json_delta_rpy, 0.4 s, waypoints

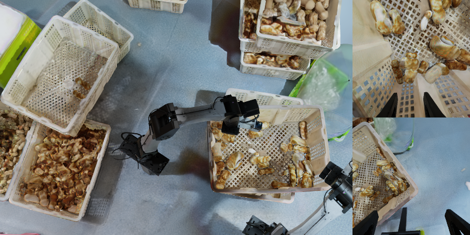R 279 -362 679, 46 -2 -89, -3 -100 1, 94. L 272 54 502, 6 -13 -99, -93 -36 0, 37. Camera -241 -17 2209, 24 16 -96, 56 -83 0

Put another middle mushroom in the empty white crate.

{"right": {"position": {"x": 0.0, "y": 0.1, "z": 0.0}}, "left": {"position": {"x": 7.1, "y": -104.5, "z": -71.0}, "rotation": {"roll": -2.6, "pitch": -0.7, "yaw": -19.1}, "grip": 0.38}}
